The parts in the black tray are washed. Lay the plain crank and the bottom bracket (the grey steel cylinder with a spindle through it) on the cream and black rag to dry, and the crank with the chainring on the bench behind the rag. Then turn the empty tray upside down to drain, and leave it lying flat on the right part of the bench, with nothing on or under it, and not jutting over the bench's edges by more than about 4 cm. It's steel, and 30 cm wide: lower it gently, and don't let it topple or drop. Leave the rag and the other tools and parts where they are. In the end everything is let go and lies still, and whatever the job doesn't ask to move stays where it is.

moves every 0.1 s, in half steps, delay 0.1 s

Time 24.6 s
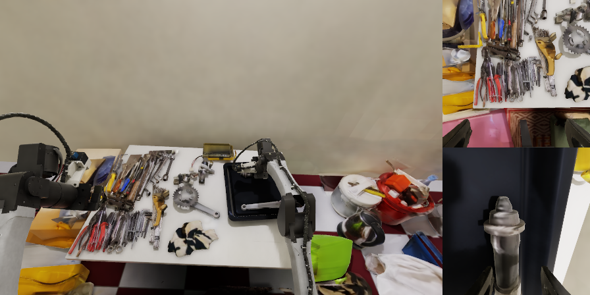C545 R546709416491588547493453588047 L408643334501588547600500497093

R499530497
R499524502497500501486
R498522506499500502486
R498518506502500501492
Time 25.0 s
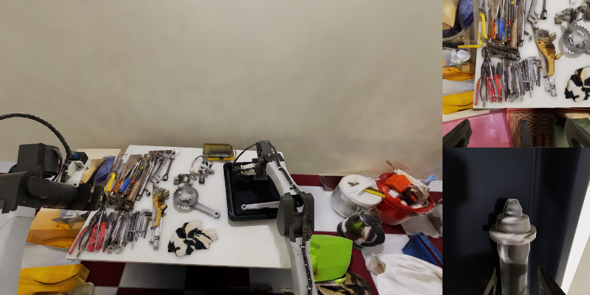C545 R546712416491589545493454589038 L408643334501588547600500497093

R497510503
R499506502
R500506500
hold
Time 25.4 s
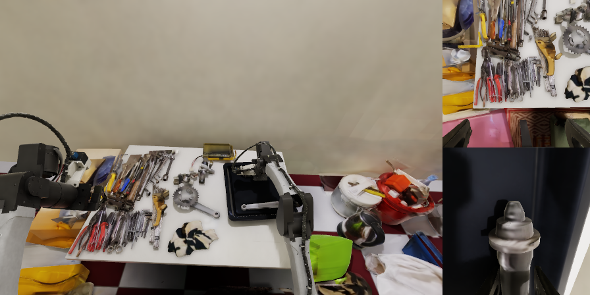C545 R546713416491589546493454588034 L408643334501588547600500497093

R498504499
hold
hold
hold
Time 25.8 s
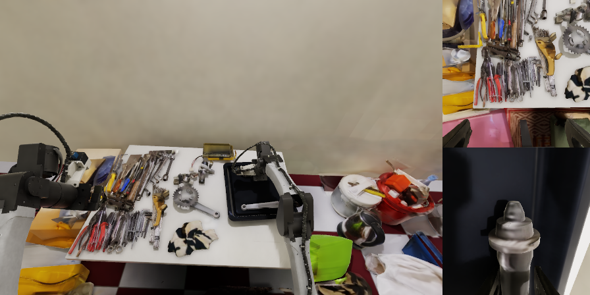C545 R546713416491588546493453588034 L408643334501588547600500497093

hold
hold
hold
hold
